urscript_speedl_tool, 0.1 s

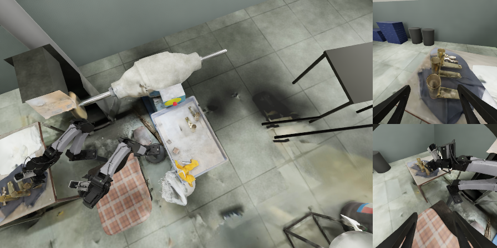R -583 1075 -18, -89 45 12, 14 3 99, 69. L -987 1192 -4, -71 27 -65, -68 -2 74, 92. Camera 1336, 1 95 30, 100 -1 0

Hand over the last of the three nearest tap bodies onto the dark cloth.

speedl(in_tool([0.000, 0.000, 0.000, 0.00, 0.00, 0.00]), a=5) # right
rq_move(61) # right
speedl(in_tool([0.000, 0.000, 0.000, 0.00, 0.00, 0.00]), a=5) # left
rq_move(1) # left
